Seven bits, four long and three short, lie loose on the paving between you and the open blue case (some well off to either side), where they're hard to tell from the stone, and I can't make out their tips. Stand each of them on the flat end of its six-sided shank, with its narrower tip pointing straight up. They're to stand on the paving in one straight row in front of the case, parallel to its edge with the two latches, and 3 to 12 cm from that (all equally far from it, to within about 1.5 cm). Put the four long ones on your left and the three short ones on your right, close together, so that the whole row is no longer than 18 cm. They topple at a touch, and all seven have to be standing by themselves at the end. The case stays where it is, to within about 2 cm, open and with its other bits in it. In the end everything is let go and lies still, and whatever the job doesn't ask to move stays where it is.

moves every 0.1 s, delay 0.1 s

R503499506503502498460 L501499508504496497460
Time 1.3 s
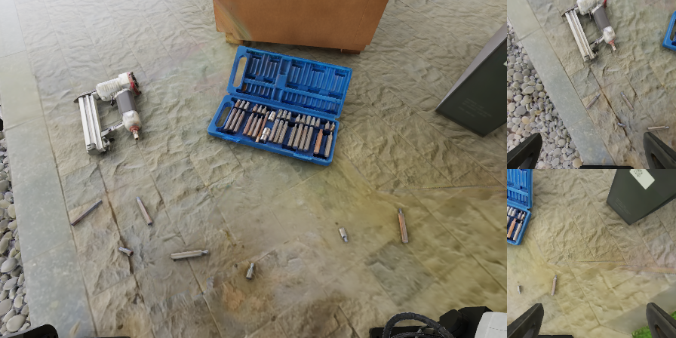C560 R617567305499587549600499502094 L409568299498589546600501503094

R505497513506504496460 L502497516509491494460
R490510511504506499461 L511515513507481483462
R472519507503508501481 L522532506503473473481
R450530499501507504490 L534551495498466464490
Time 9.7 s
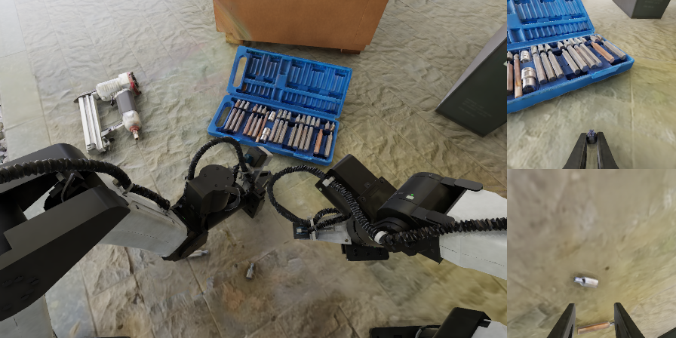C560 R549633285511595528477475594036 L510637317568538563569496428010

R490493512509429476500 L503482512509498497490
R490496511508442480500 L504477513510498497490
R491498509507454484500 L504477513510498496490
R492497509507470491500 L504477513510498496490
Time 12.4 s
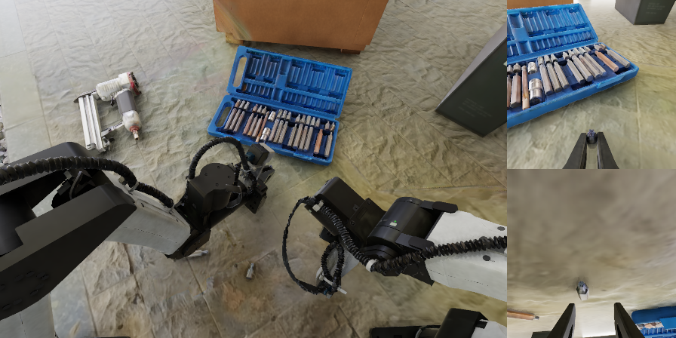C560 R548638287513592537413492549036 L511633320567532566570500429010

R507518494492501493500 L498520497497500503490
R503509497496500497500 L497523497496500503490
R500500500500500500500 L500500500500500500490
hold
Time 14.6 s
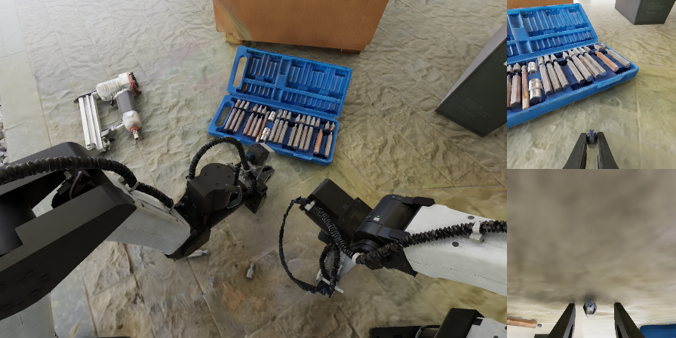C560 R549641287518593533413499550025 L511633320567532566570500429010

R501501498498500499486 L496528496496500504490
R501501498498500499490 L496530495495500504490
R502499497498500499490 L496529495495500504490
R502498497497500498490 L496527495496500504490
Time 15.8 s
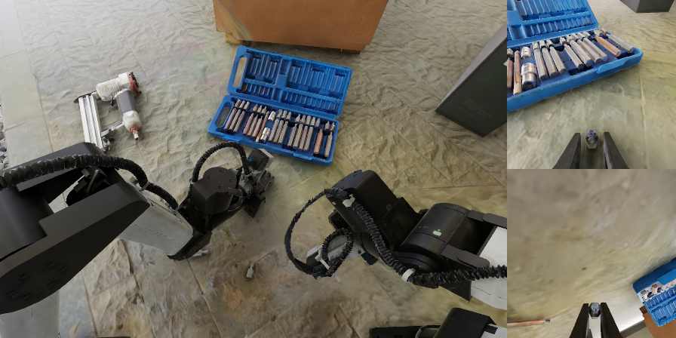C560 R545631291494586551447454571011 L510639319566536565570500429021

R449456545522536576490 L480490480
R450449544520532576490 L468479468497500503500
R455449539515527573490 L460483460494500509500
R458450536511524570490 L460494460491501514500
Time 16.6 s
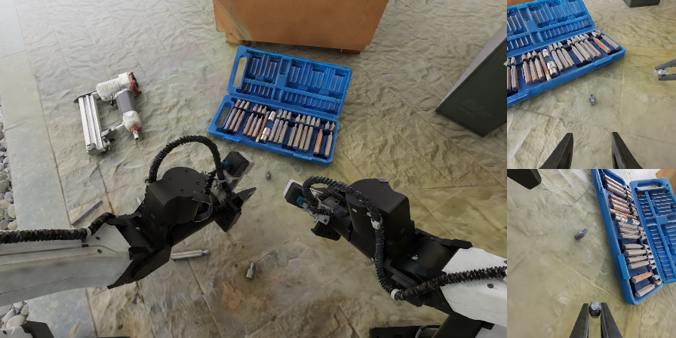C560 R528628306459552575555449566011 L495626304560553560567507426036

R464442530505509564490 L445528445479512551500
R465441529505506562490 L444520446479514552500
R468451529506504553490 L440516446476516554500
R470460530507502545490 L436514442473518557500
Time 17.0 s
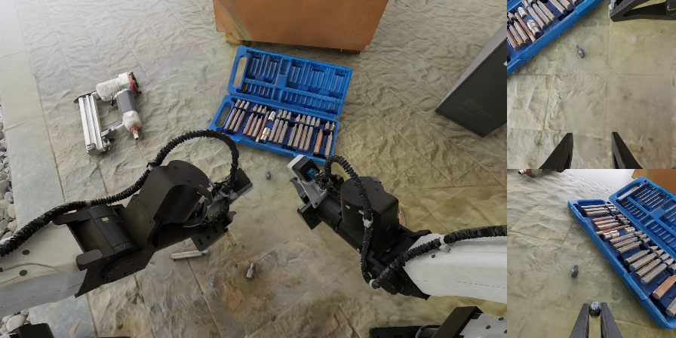C560 R522628312451540577577479560011 L487625293544577546554518418036

R472473528509500532490 L439510445471520559500
R476483525509499522490 L443507449469522559500
R485493513506499512490 L456520462472519552500
R493502502501499506490 L466528471476516544500
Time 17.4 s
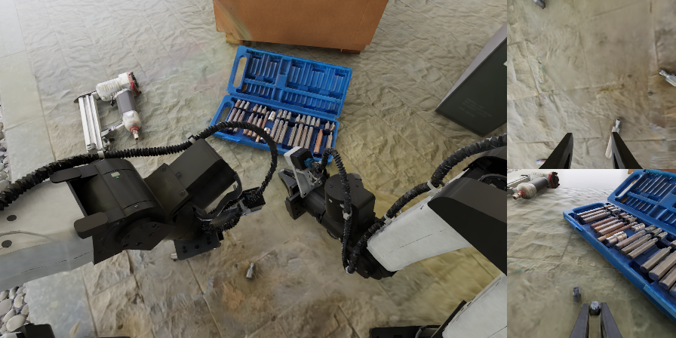C560 R517635319447535577582497557011 L481622284512597522529518406036

R496494499502499506490 L476533482485510530500
R495487500504499507490 L486532490492506518500
R495484501504499507490 L480523488493503515500
R495483501505499508490 L473517484492503516500
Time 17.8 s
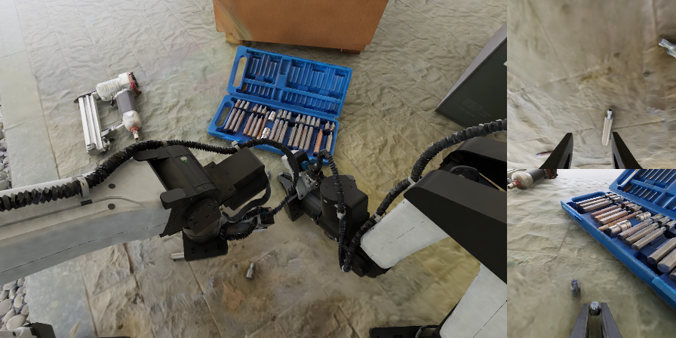C560 R517638319448538576582497557011 L479629281493599510517511402036

R494483501505499508490 L473515484493502515500
R494483501505499508490 L474514485493502515500
R495483501505499507490 L475514485493502514500
R495483502505499506490 L475514485493502514500
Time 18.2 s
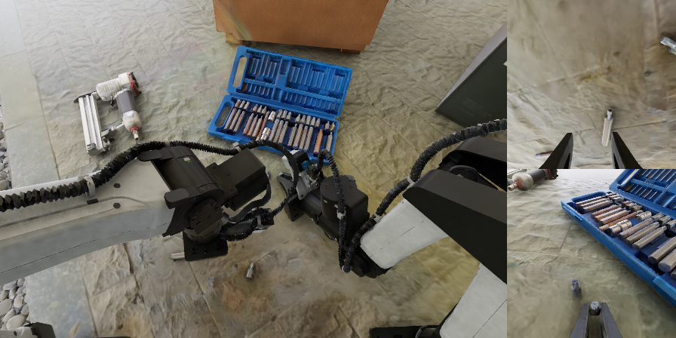C560 R517638318447537576582499557011 L479629281492599509517511402036

R496485502505499505490 L475514485493502514500
R497487502504500504490 L475514485493502514500
R498490502504500503490 L477512486494502513500
R499494501 L482508489495501509500
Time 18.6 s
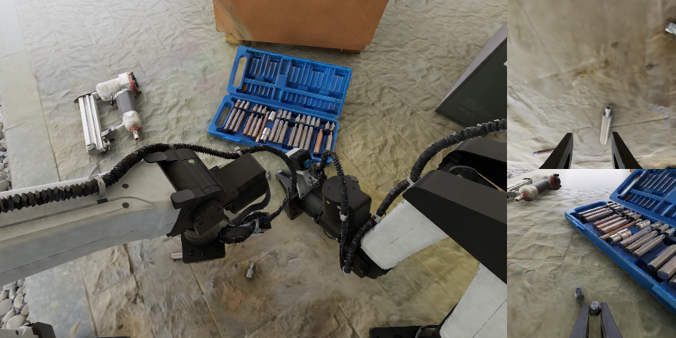C560 R516635319445533577582500558011 L476631279486599507515509402036

R500497501 L489502493497501505500
L495500497
L498500499
R500502499
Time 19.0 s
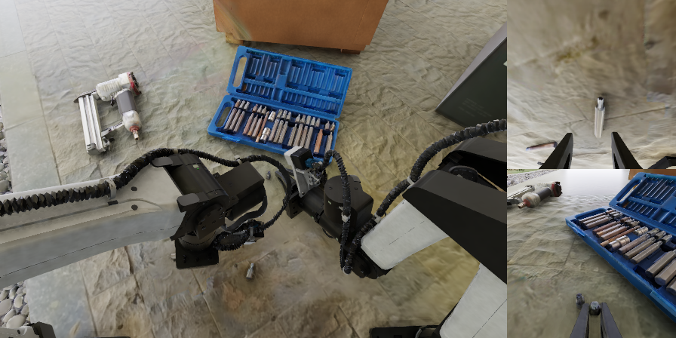C560 R515634319445530578582501558011 L473633277480598504513506401036

R500502499
R501502500
R501502500
R501502500
hold
R501502500
R501502500
R502511498497500497490 L497512498497500504500
R503520497495500496490 L494523495494500508500
R503523496494500496490 L492528494493500510500
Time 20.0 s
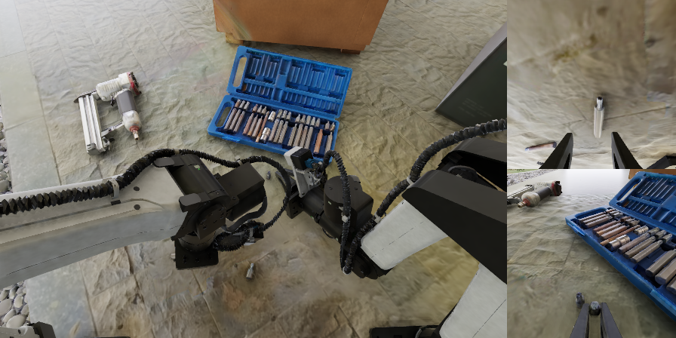C560 R516634319445531577582501558011 L472634277478597502513505401036

R503522496494500496490 L492526494493500509500
R502516496496500497490 L496513497497500505500
R502515497496500497490 L500505500
R503516496496500496490 L501503500
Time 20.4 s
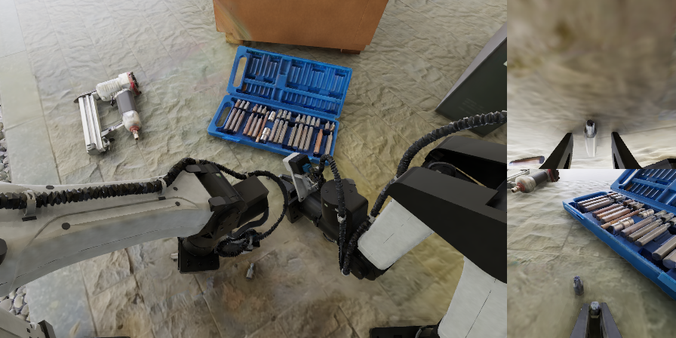C560 R516640318446536576582500558011 L469641275469595495513499401036

R503518496495500496490 L501503500
R503520495494500496490 L501503500
R504521495494500495490 L501503500
R503517496495500496514 L501503500500499500464
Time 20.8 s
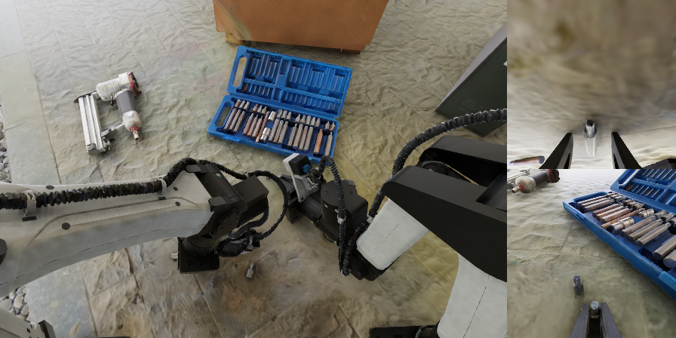C560 R516640318446535576582500558011 L469641275469595496513500401036

R503512497495500496511 L501503501500499500464
R502510497496500497509 L501503501500499500486
R501506498497500498500 L502503501500499499490
R504502495497500498500 L502500501500499499490
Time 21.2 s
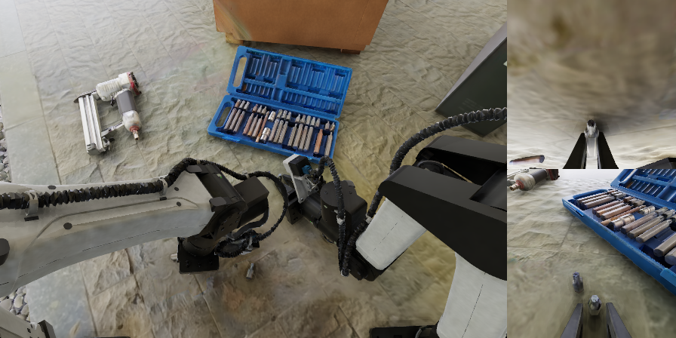C560 R517641318446536576582500558021 L469641275468595495513499401010

R506498492497500498500 L502496501500499499490
R517489477495500496500 L503483502502498497490
R525479465494500495500 L504470504503497494490
R533483459490501493500 L518460520514491479490
R537496459485502490500 L532450536526486463490
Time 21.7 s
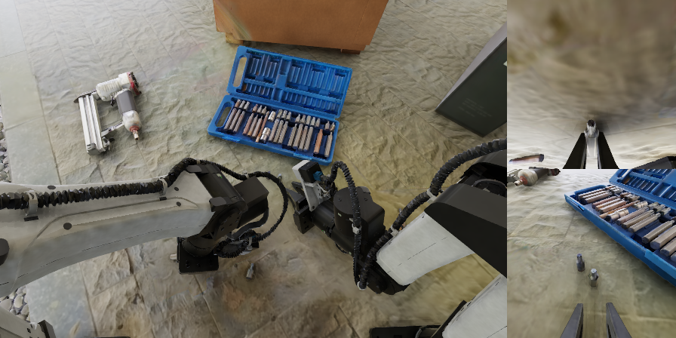C560 R522636310447539575582500558021 L469640275468595496513500401010

R543511469480506487515 L549444555538480445490
R549518478476509485515 L558446567543477434490
R560522478471515484508 L557450567540478435490
R567523472467517484500 L554447564538481437490
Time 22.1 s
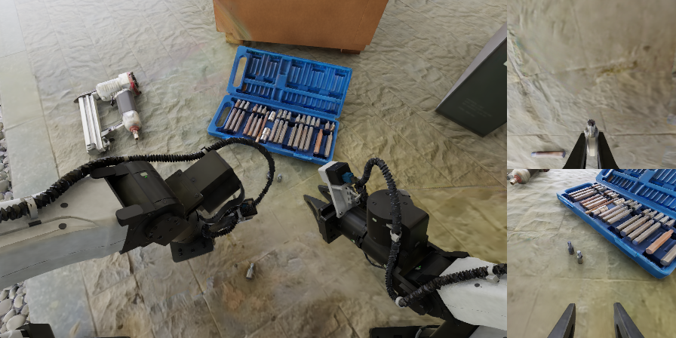C560 R534630304455549575586500551035 L475630286506597524533521408010

R568516468463519485500 L550441560535484440490
R569511465458521485500 L546434557534486442490
R565507459448522486500 L543429556532488444490
R562502453440523488500 L540425553531490445490
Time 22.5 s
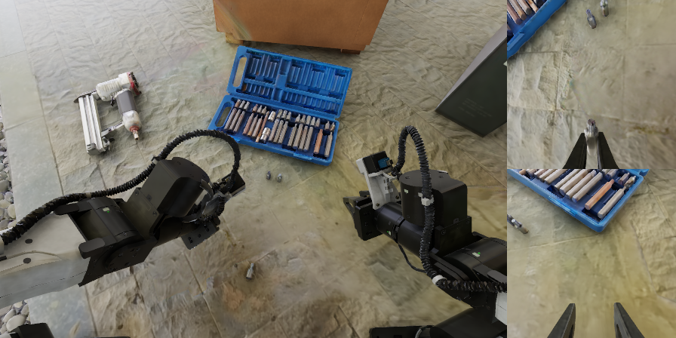C560 R556630301480573566596500529035 L481629297535579550557524422010

R558497457434524492500 L538424551530492447490
R555493459430525496500 L535427548529494449490
R546500474441523501500 L534426547529496451490
R536506486454519503500 L533419547530497452490
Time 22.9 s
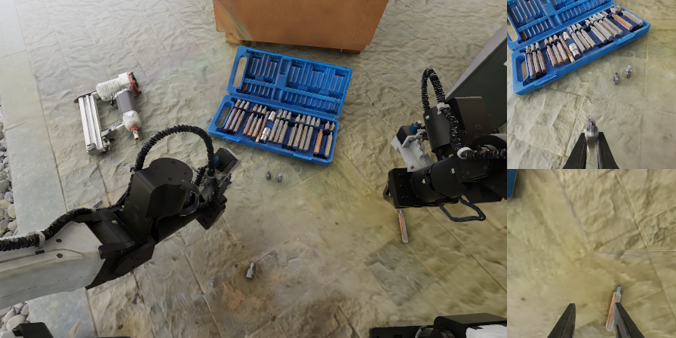C560 R576627302500598520600500501035 L488624309552553567572515432010

R519514488472512504500 L531430545527499458490
R507516492485506503500 L528444541523500465490
R498508479487503503500 L527457536519501473490
R496503471486502503500 L526465532516501479490
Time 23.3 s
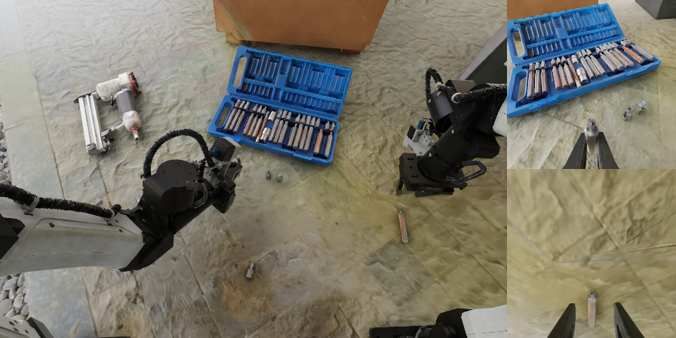C560 R584633304500600496599499489035 L494627319557536574577505437011

R495501471487502503500 L518475520510502486490
R495500472487502503500 L510486510505502491490
R495499473488502503500 L508478507505502491490
R496498475488502503500 L507478507505501491490
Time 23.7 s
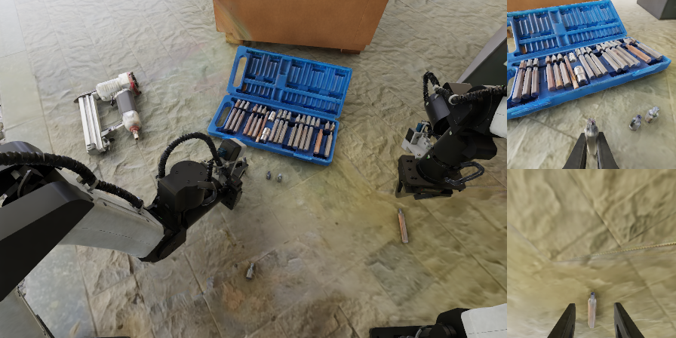C560 R583634303500600494599499489035 L496632323558534574578504437011

R496498475489502503500 L507478507505501492490
R496498475489502503500 L507478507505501492490
R497498478490502502500 L507478507505501492490
R497499481491501502500 L507478507505501492490
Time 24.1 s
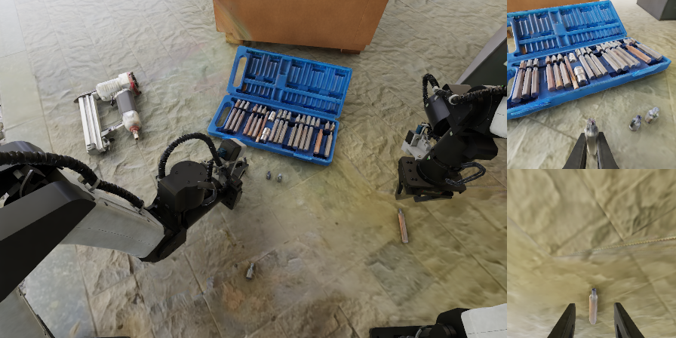C560 R583634301498600490599500488035 L496632323558534574578503437011

R498499484493501501500 L507478506505502492490
R499499489495500501500 L507478506505502493490
R500499493497500500500 L506479506505501494490
R500500497 L505481505505500495490
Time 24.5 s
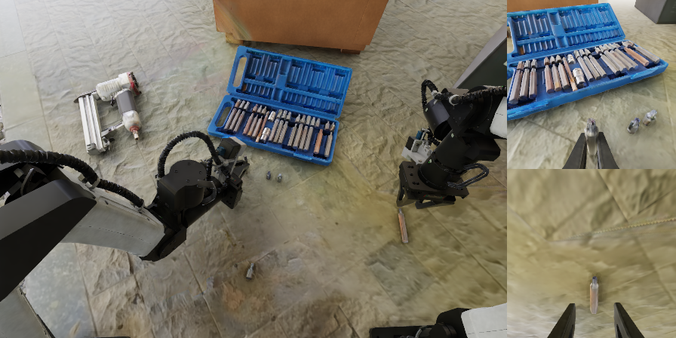C560 R582633298497599485599501487035 L497631323560532573577501436011

L503485504504500496490
L501490502503500498490
L500493501
L500495501
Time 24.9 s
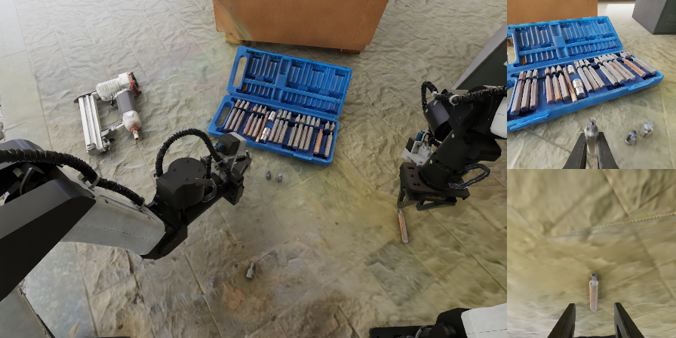C560 R582633297497599484599501487035 L498628324561528574577500436011

L499496501
L499496501
L499496501
L500496500
L500496500
L500497500
L500498500
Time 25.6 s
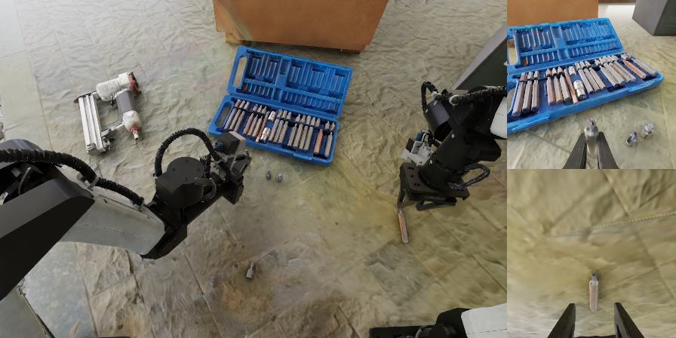C560 R582633297497599484599501487035 L498627324561527574577500436011

hold
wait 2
R500512496494500501500 L500507499499500501490
R499524491488500501500 L499513498498500502490
R499529489486500502500 L499517498497500503490
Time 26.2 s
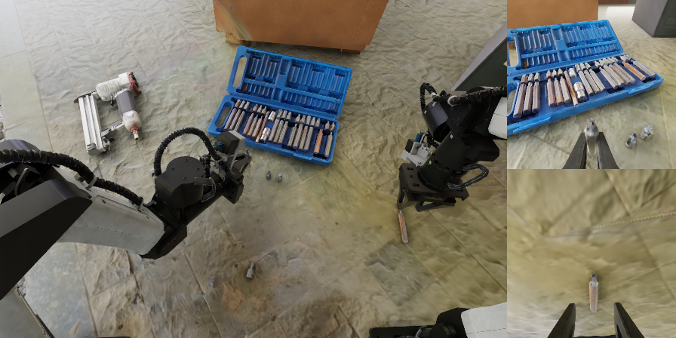C560 R582635296497598480599500487035 L498627325561527574577500436011

R499525489488500501500 L498521498496500503490
R499512495494500501500 L498524497495500504490
R500504499 L497528497495500504490
R500504499 L497532496494500505490
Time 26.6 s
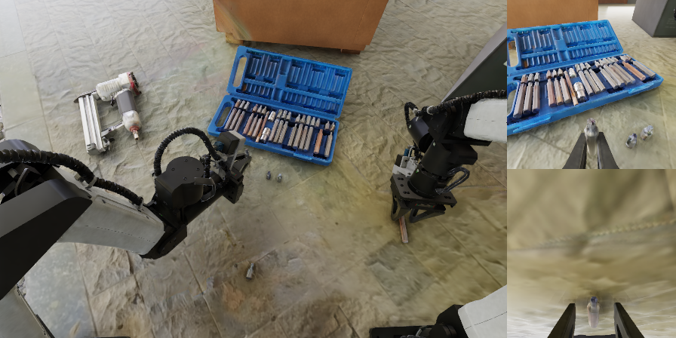C560 R582641293496595469599500487035 L498627325561527574577500436011

R500504499 L497535495493500506490
R500504499 L497531496494500505490
R500504499 L497528496495500504490
R500504499499500500465 L498522497496500503514
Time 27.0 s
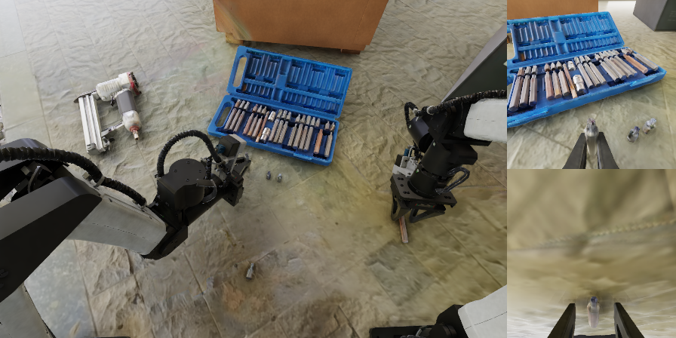C560 R582641293496595469599500487035 L498630324561530574577500436011

R500504499498500500465 L498514498497500502511
R499504500499500500485 L499511498498500502509
R499504500499500501491 L499510498
R499501500499500501491 L497508497
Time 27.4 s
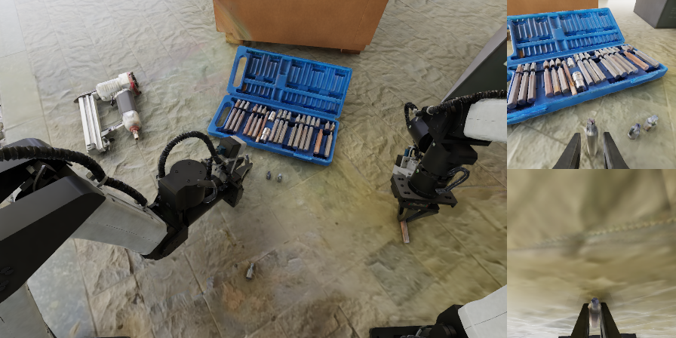C560 R582641293496595469599499487010 L498631324560531574577500436021

R499497500499500501491 L495506495
R496484501501498500491 L489498486
R494471502504496499491 L481491478498500502500
R482461519523489494491 L462504469492498512500
R470451538542482490491 L447523465486497523500
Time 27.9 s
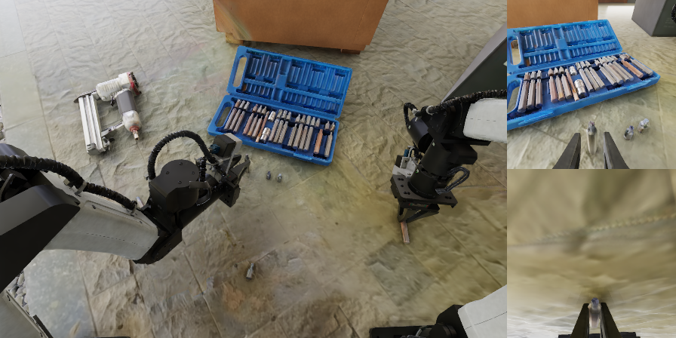C560 R581640293497595469599499488010 L495625321561527574577500437021

R452445553562478490491 L428538466479494536514
R444448562572478493491 L413548466474492546514
R442453556569482499491 L403550462470492549508
R441452551565486505491 L397553456467491551500
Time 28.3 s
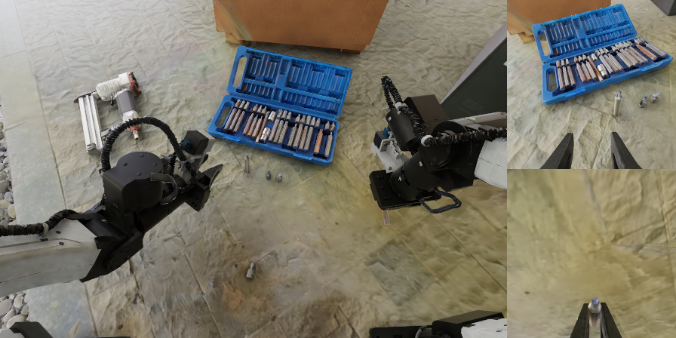C560 R566629300505598520599492514010 L477619317549543576580513442035

R441448547560491510490 L397550450461492549500
R440443543557493515490 L400540448458493547500
R440440541552496518490 L403528447452495543500
R441437539549498521490 L405522443445496541500
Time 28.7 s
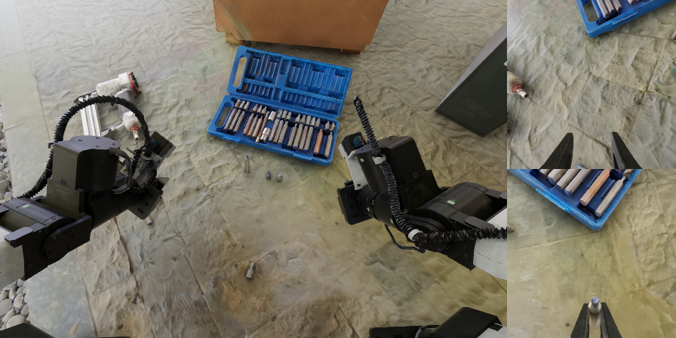C560 R546626305492577563595487529010 L445622310513577563579531447035

R439432539546501525490 L410518446438497534500
R439430537543502528490 L415517447432497529500
R439430535540504530490 L429526460440497520500
R440428532538505532490 L443530471450498513500
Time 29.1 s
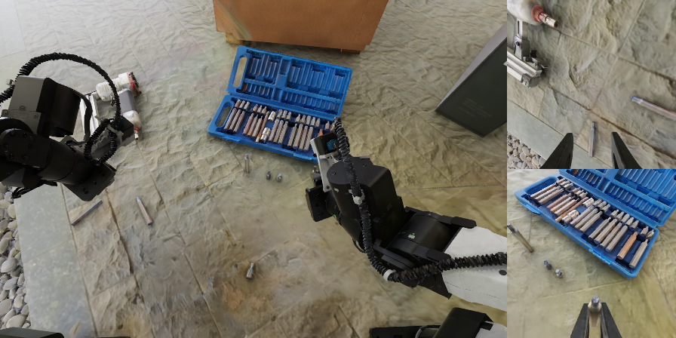C560 R530620311479556580595490531010 L422621310488595529578527443035

R442432528535506533490 L466535476465500507500
R444434526532507534490 L482536481477501505500
R448441527528507532490 L494528469479502503500
R451448528524506530490 L497522460478502502500
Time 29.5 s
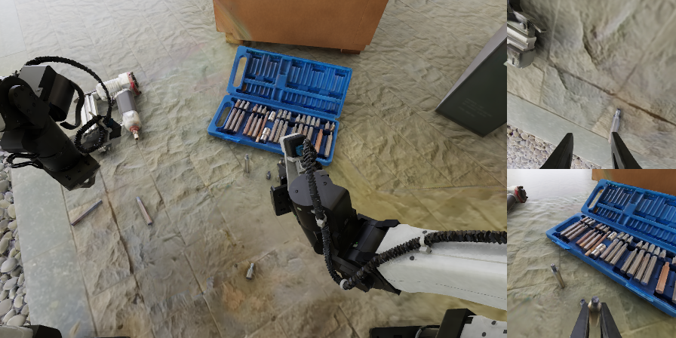C560 R513619316473537589595498530010 L411627311482598507579519442035

R463461526519504524490 L497520461478502502500
R471472524514503518490 L498520462479502502500
R486485515508503510490 L499520463479502502500
R495495508504503504490 L499519464480502502500
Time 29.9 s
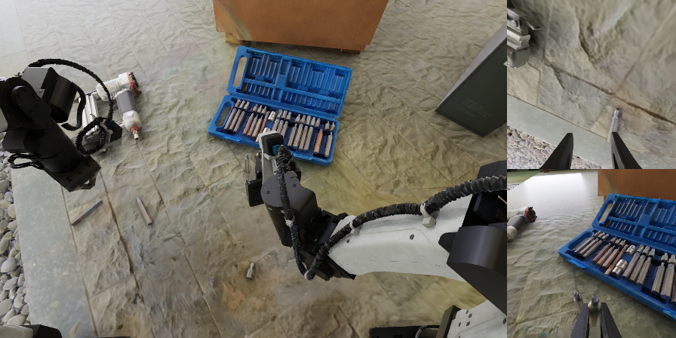C560 R503623322472528592596504529010 L411628310482598506579518441035

R498488505504503505490 L498519464480502502500
R498483506505502506490 L498518464480502502500
R497479506506502506490 L498516466482501502500
R497479506506502507490 L499509472486501502500
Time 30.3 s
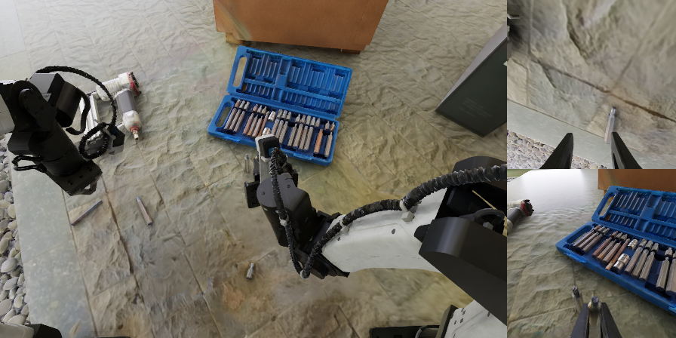C560 R503625322472530591596503528010 L411631307482598499578514439035

R496478505506502507490 L499503480491501501500
R497479505506502506490 L500500488495500501500
R497479506506502506490 L500500493497500500500
R496479505506502506490 L501499497
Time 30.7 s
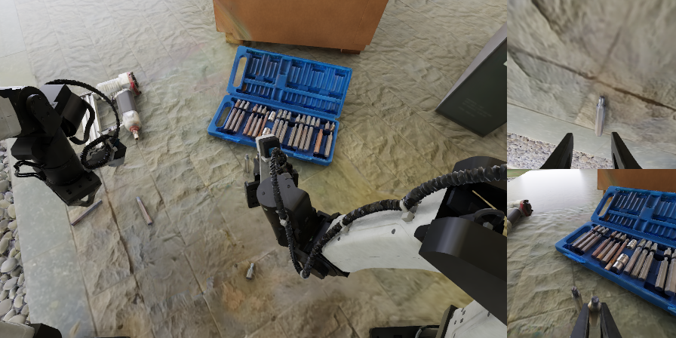C560 R504625322473530592596503528010 L410632302480598490578509438035

R496481505505501506490 L501500499
R496485504504501505490
R497489502502500503490
R498494501
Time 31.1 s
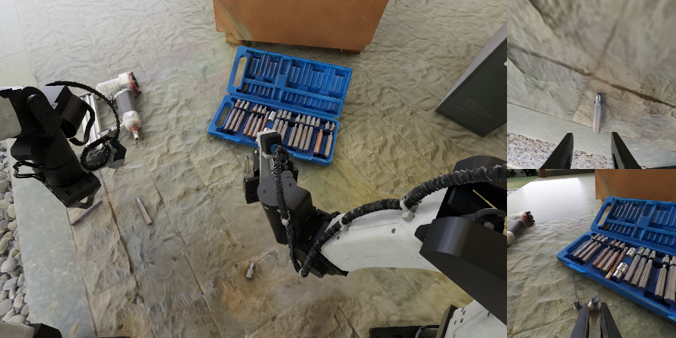C560 R503621323473525593596506526010 L410632301480597489578509438035

R499497500
R499497499
R500497499
R500498499
R499497499
R500498499
hold
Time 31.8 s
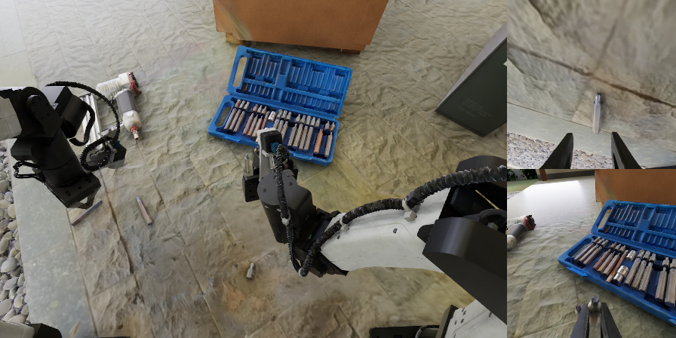C560 R503620324473524593596506526010 L410632301480597489578509438035

hold
R500503499
R500504499
R500504499
R500513499498499497490 L501512497495500500500
R501523499496500495490 L501524493490500500500
R501530498495500494490 L501529490487500499500
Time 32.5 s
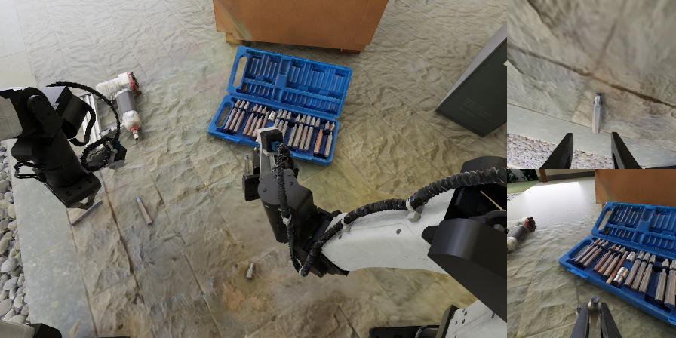C560 R503619324473523593596507526010 L410634301480597487578507437035

R502537498494500492490 L500528490488500499500
R502538498494499492490 L500515495493500500500
R503535497494499492490 L500507498
R503531497495499493490 L500503500
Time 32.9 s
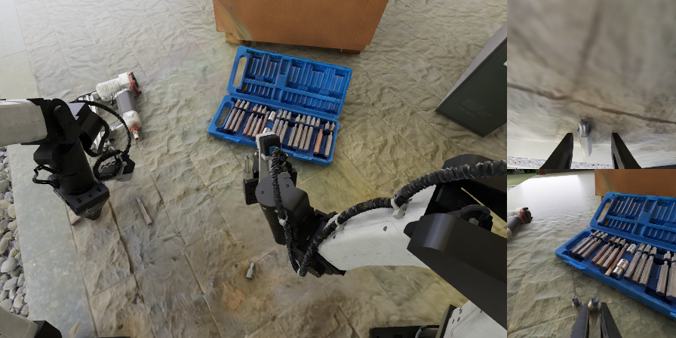C560 R503624323474527593597504526010 L411641298481595476577500437035

R503531497495499493490 L500502500
R503533497495499493490 L500502500
R503533497495499493490 L500502500
R503530497495499493490 L500502500499500500464
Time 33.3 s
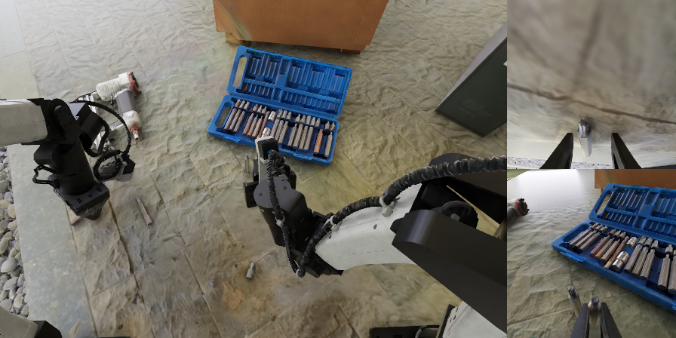C560 R503628323475530592597502526010 L411641298481595476577500437035

R503526497496499494490 L500502500499500500465
R502517498497499496514 L499502501500500500487
R501512498498499497511 L499502501500499500490
R501510499498499497509 L499499501500499500490
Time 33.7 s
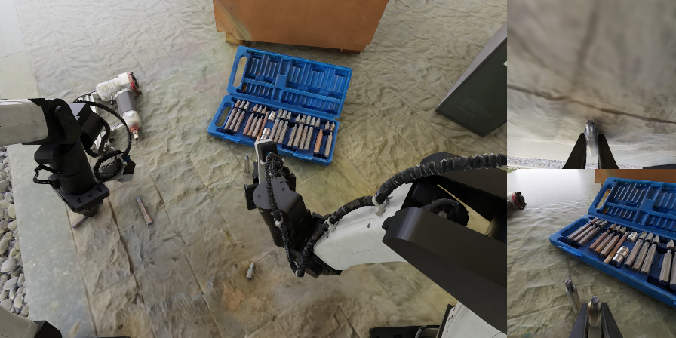C560 R504630323475531592597501526016 L411641298480595475577499437011

R501509499499499498500 L499496501500500500490
R501507496 L502483502503500499490
R502505494 L506470503506500499490
R505498484 L524459522526499493490
R507490474 L541448542546499489490
R507494460489496499500 L562442556564500479490
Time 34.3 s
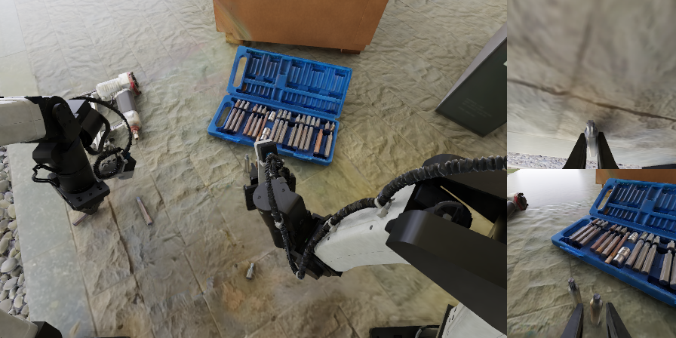C560 R503627320473530591596502528021 L415635301482598490576507436011

R506503453480493499500 L575444564572501471490
R508525439460490499515 L578451556566504465490
R509548424442486498515 L578451549560507463490
R512553416431489497509 L577446544553509462490
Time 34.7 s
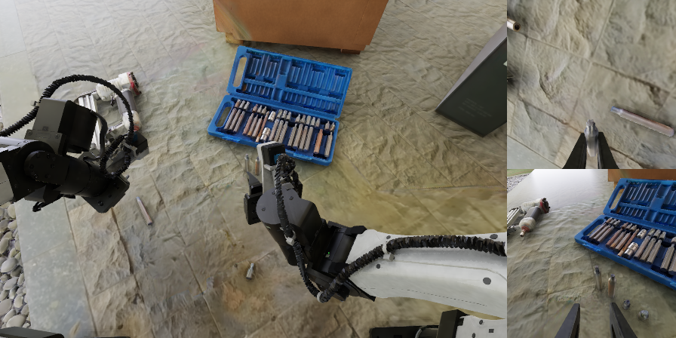C560 R502620308464542583593515533031 L433629308503592538577522440011

R512546413427494497500 L577439541549511461490
R513532413423503493500 L577435538545513460490
R515522412421510489500 L576433534541515460490
R512513418421517483500 L577426534539517460490
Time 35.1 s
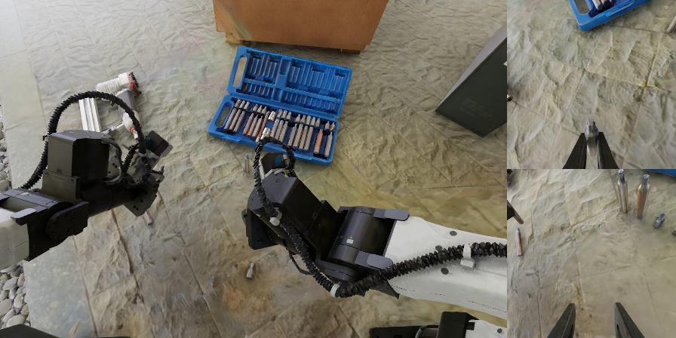C560 R499622286455582535589540520035 L456625314537567565577518438010

R511514423420521476500 L577422533537519460490
R507527441432520474500 L574427528534520462490
R502533456444518476500 L570433522531521464490
R503538471464512483500 L562447521527518470490
